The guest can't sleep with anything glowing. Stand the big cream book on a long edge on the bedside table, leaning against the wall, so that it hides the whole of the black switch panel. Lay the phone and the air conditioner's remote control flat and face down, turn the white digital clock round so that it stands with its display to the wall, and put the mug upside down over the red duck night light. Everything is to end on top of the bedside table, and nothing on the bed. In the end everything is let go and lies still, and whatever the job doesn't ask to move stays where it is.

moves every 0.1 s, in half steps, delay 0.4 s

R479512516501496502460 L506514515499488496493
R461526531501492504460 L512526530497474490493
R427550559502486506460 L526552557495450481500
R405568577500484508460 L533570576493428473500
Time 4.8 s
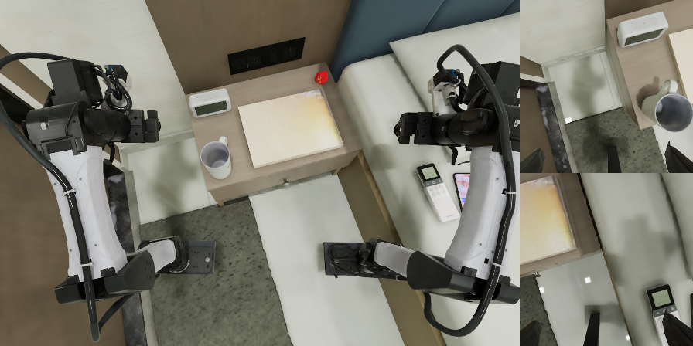C571 R592648330500589545600500501092 L433645328501587550600499500092

R390582585499482511460 L535586586489410468500
R390586585499484511479 L534588588489398466500
R390582583499484511500 L532588589489394466500
R389580581498482509500 L532586591491392467500
R387582582498482509500 L531578595495390466500
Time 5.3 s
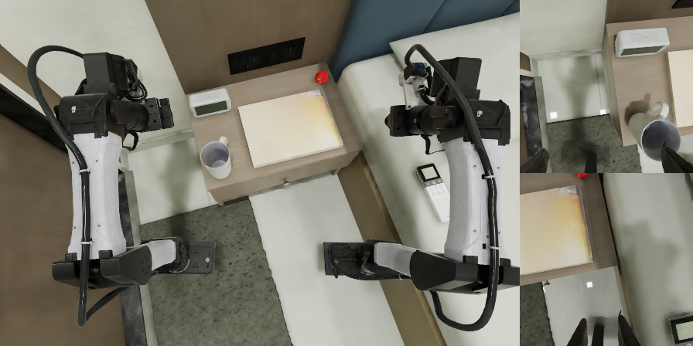C571 R577657343491587548599503514002 L440655341498588547596488525086

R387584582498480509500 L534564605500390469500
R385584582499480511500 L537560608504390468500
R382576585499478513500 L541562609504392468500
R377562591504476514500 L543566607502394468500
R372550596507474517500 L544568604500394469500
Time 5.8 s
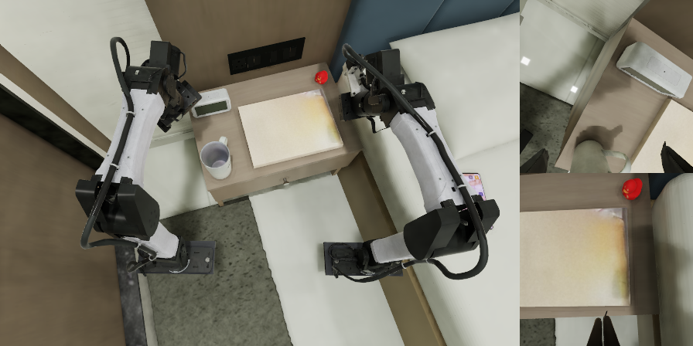C571 R556672360481586548596506527000 L448676357491594532564481574086

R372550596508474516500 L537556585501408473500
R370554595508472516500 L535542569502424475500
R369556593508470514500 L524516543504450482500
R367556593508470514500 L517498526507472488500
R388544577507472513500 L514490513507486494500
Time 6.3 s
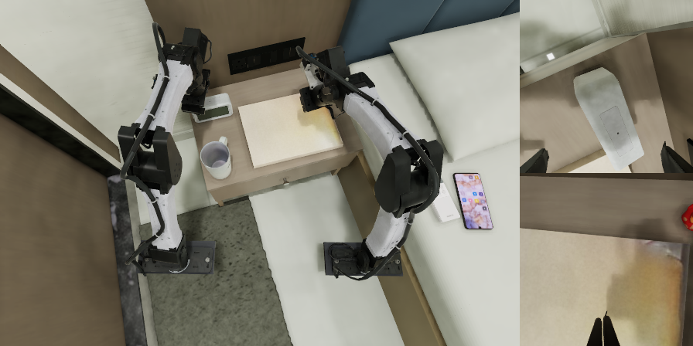C571 R531693381469585543590512542000 L456694380490597521497478598086

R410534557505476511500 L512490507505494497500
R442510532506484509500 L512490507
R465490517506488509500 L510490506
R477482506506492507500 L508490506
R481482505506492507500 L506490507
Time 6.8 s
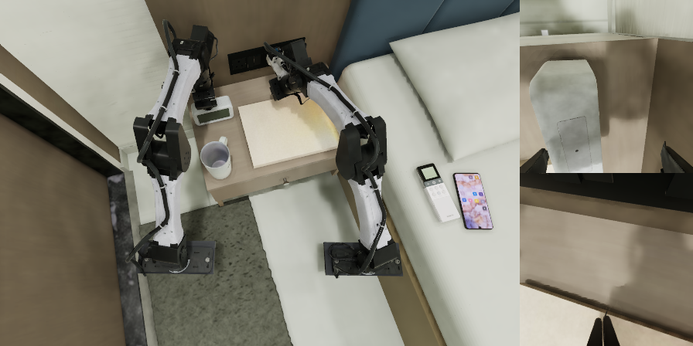C571 R509708398458582538582517555000 L458698384491598519475479595086

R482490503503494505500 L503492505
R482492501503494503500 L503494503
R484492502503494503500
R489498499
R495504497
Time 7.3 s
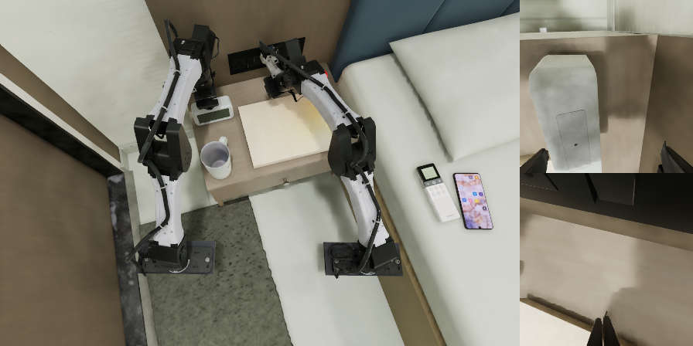C571 R507708400456581538581517557000 L459697384492598520474478594086

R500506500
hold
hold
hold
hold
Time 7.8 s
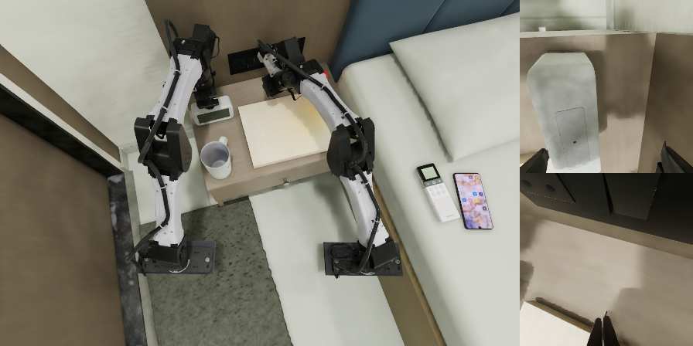C571 R505707400453580538578518559000 L459697385492598521475478594086

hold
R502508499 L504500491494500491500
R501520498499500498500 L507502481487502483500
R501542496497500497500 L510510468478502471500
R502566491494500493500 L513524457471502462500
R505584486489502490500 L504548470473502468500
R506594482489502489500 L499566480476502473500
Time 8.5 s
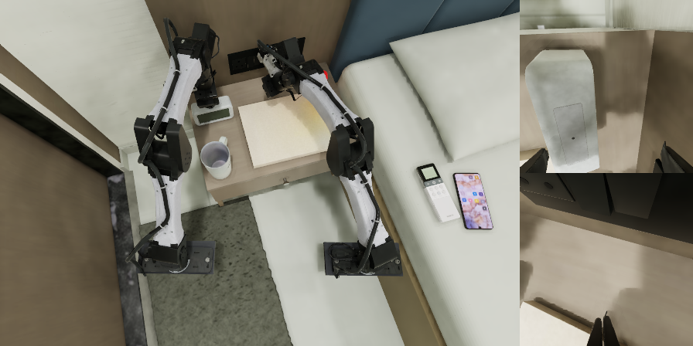C571 R504707401453579538578518559000 L460696384494598521475478594086

R511584478486502487500 L497586488479502483500
R515572477486502487500 L494596487481502491500
R518556481489504489500 L491594488482502494500
R516544483491504490500 L485584483481500497500
R517542477489504490500 L483562484485500498500
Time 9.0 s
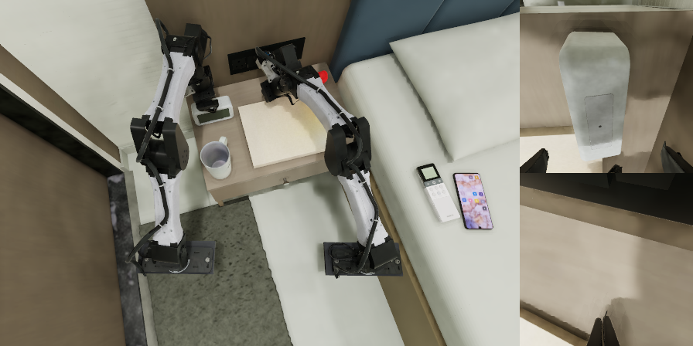C571 R504717400454581536578518560000 L463698380512599510473494596086

R517544471487504489500 L483546484487500499500
R518546458483504490500 L483538482488500501460
R521548447478504489500 L483534484488500501460
R520550437476504488500 L483534484488500501460
R520552428472504489500 L483534484488500501460
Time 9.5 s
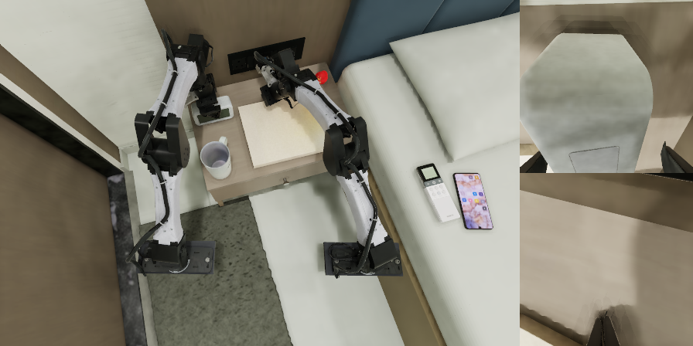C571 R504720399455582534578519559000 L464707381515599507474497596086

R520554418468504488500 L486520473490500501460
R520558410466506488500 L492506463490500501460
R518560398462506489500 L495490450491526506490
R517564386458506488500 L499472449497550511490
R518564379456506489500 L500464454503594518490
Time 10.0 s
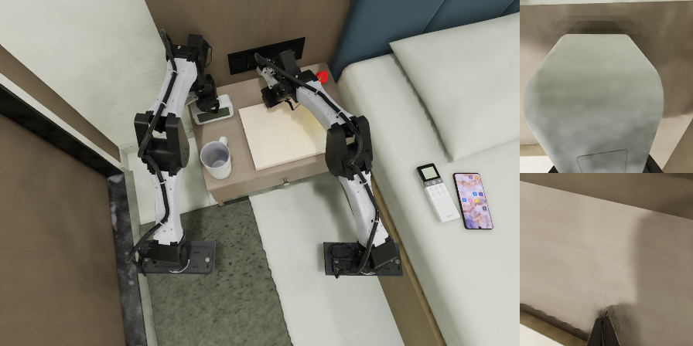C571 R505719396455583533579519558000 L464707381516598507474497596048

R516566374456506489500 L498458469512626522490
R516566372456506489500 L502452485518650520490
R513566370456506489500 L505448497522664519490
R513566370456508489500 L503452505521668517490
R514564372458508488500 L501464502515672519490
